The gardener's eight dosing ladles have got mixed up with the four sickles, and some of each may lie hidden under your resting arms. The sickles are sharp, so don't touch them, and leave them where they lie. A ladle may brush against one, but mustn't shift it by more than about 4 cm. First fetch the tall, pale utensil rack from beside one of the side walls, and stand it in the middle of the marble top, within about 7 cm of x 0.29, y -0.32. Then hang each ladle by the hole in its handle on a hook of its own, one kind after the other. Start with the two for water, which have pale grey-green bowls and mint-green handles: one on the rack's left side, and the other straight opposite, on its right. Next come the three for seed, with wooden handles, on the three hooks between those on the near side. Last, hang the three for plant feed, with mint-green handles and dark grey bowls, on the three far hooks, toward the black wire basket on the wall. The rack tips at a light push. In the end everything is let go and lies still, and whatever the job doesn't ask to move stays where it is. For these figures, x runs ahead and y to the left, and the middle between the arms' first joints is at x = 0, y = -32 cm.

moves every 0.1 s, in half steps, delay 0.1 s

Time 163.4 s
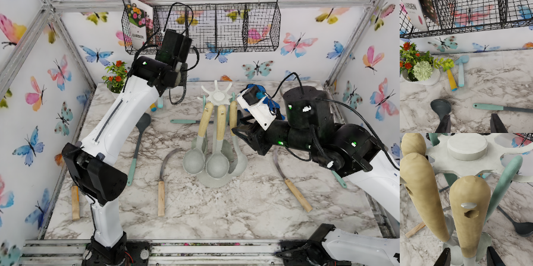C555 R521624340433551553563500578035 L473629399486559579598518504034

R560482478495504497500
R582486477493506493500
R570494478493504493500
R563524491486504488500
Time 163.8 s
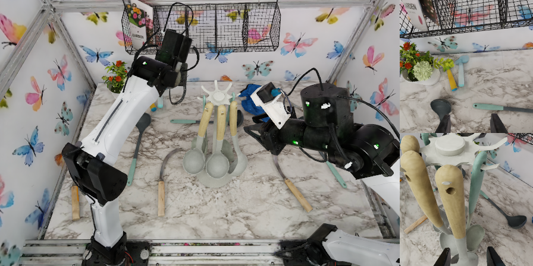C555 R533620338437553557567500574035 L473629399486559579598518504034

R557550506482506486500
R561564518477508483500
R562570524477510483500
R558578522475508481500
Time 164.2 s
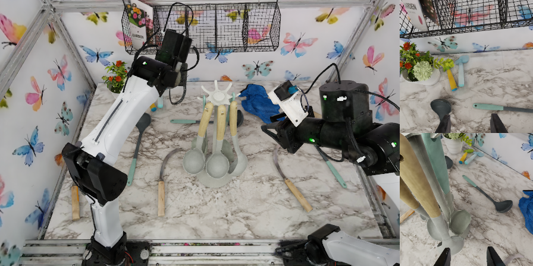C555 R542624342445560558573500569035 L473629399486559579598518504034

R558582522474506483500
R561584522474508483500
R563584520474508483500
R561580518474508483500
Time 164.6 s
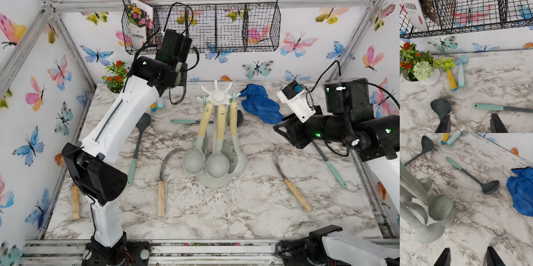C555 R553634347456570556579500562035 L473629399486559579598518504034

R561578518474506483500
R563578518474508483500
R567580517474508483500
R569578515474508485500
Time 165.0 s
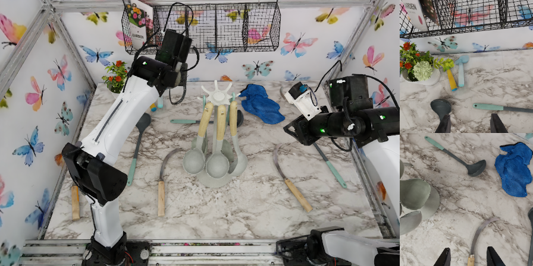C555 R563642352466578552583499556035 L473629399486559579598518504034

R571580515474510483500
R571580515474510483500
R571580515474510485500
R573580514474510485500
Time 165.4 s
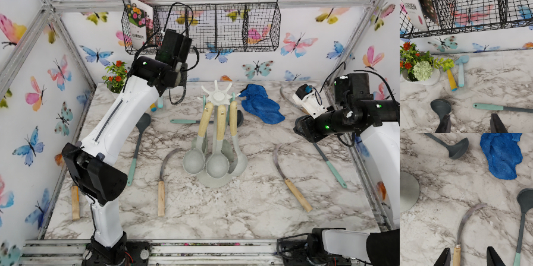C555 R575651357475585546587498550035 L473629399486559579598518504034

R572580512474510485500
R572580510474510485500
R572578512476510487500
R573576514476510487500
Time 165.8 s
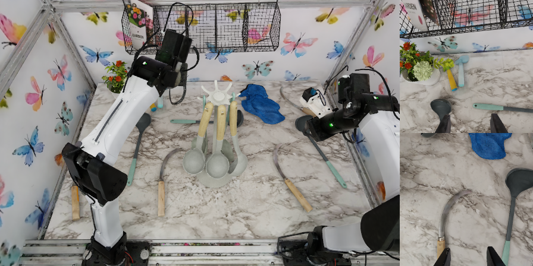C555 R587662361486592536590497543035 L473629399486559579598518504034

R575572514478510487500
R575568516478510487500
R577560518480510485500
R579556520482510484500
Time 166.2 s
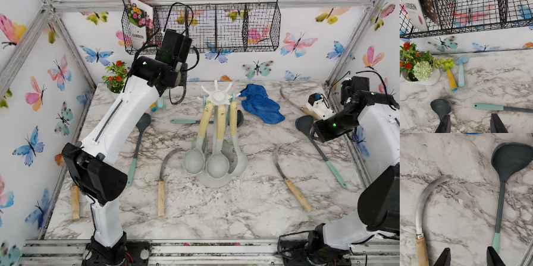C555 R599672364494596527593495537035 L473629399486559579598518504034

R579558518482510486500
R577558514482510486500
R555544505485506490500
R541544503487504494500
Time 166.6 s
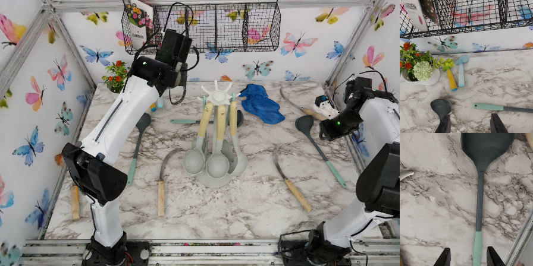C555 R609680367502598521594492533035 L473629399486559579598518504034

R533542502489504495500
R533548502489504495500
R528548500490502497500
R524538497492502499500
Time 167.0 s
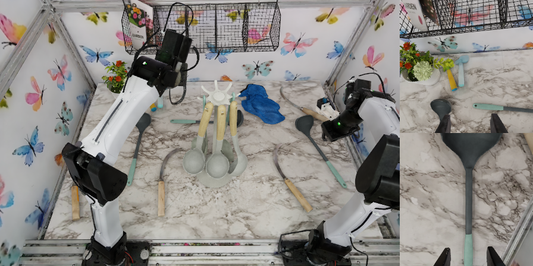C555 R613684369505598519594490531035 L473629399486559579598518504034

R515534494492502499500
R509534491492500501500
R507538489490500501500
R506542485490500503500
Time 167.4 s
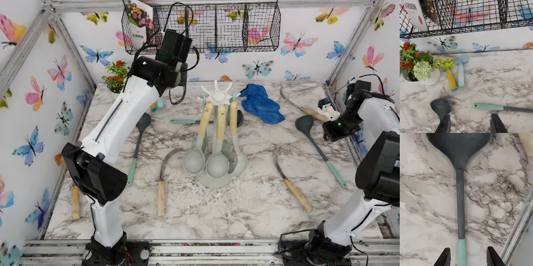C555 R615686371506598520594488531035 L473629399486559579598518504034

R504544483488500504500
R504546481488500504500
R501544480488500504500
R501538478488500504500
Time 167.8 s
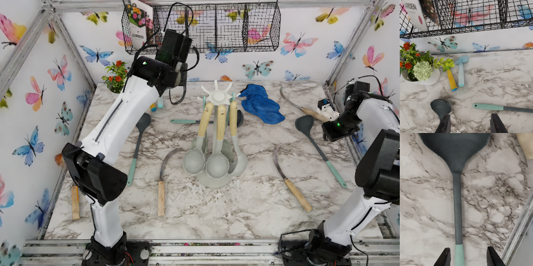C555 R615688372507598520594487531035 L473629399486559579598518504034

R499534476488502504500
R499530476488502504500
R499530476486502504500
R498530474486500504500
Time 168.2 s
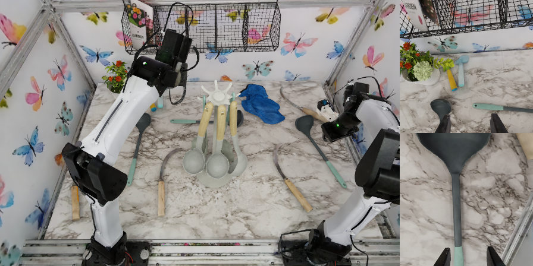C555 R616689372507598519594487531035 L473629399486559579598518504034

R499526478488500504500
R498518482492500503500
R499506490
R497500496
